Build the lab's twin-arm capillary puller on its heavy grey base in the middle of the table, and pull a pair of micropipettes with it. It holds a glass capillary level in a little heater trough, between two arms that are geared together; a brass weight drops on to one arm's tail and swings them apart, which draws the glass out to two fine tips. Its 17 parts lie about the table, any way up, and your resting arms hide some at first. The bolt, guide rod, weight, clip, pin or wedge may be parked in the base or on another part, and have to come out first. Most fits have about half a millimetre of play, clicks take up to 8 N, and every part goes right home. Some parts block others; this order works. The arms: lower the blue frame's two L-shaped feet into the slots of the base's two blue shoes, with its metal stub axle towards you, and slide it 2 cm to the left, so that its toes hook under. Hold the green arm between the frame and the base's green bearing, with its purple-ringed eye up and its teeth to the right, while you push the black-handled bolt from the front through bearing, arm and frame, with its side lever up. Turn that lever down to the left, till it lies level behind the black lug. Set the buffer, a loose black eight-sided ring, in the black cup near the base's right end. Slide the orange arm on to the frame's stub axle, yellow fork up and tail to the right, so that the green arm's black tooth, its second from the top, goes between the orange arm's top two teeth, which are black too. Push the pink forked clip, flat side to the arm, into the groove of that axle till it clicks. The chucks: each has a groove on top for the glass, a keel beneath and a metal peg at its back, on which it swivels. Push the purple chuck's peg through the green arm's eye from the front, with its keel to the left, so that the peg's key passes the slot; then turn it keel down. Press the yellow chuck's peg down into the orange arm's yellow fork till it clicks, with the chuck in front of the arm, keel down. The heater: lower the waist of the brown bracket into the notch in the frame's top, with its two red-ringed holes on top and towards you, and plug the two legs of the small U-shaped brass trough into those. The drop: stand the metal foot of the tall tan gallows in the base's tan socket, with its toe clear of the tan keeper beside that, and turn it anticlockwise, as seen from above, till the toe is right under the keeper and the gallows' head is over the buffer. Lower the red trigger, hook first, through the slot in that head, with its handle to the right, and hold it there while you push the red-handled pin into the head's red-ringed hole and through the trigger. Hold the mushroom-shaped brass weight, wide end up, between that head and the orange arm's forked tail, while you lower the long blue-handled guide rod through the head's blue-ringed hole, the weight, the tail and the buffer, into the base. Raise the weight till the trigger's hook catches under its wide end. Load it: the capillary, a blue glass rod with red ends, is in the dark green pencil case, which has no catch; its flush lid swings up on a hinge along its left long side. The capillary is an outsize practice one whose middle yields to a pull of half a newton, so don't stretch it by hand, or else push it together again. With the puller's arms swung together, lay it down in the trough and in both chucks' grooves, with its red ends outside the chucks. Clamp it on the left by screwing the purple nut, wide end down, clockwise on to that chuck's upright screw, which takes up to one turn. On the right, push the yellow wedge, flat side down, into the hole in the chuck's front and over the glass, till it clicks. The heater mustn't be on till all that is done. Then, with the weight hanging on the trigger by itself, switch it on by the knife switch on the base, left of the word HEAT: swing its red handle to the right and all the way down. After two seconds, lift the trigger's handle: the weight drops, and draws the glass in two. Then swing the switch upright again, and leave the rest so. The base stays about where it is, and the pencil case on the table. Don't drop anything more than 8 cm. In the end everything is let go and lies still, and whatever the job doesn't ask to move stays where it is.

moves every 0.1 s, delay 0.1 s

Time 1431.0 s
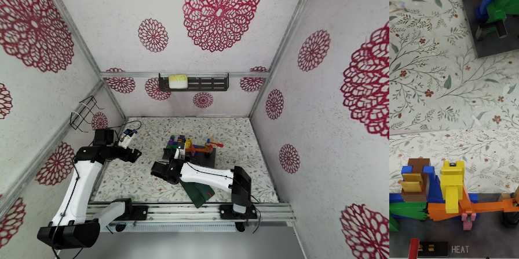C550 R482664341513550586599501484042 L415661343523581554591500460086

R500501505
R500501505
R500501505
R500501505
R500501504
R500501504
R500501504
R499501504
R499501503
R499501503
R499501503
R499501503
R499501503
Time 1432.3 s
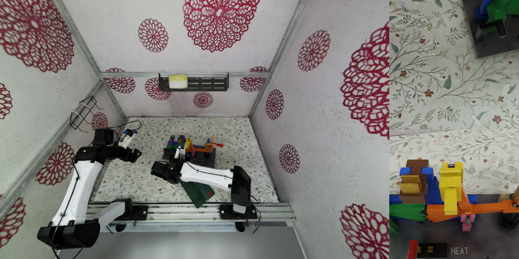C550 R482664342514549586599501483042 L415661343523581554591500460086

R499500503
R499500502
R499499502
R499499501
